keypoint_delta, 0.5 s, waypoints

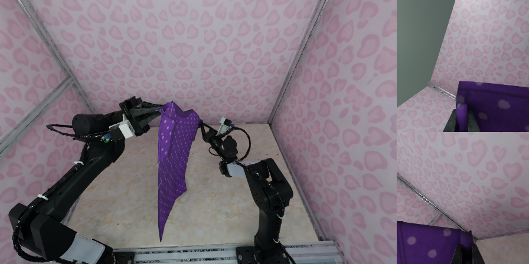R 11 568 565, -57 -27 78, 35 78 52, 11. L -107 287 346, 94 -32 -6, 28 89 -35, 11. Camera 832, -1 74 67, 100 2 0

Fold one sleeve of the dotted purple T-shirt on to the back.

R517439509489493485483471479 L503495465492480487496500473
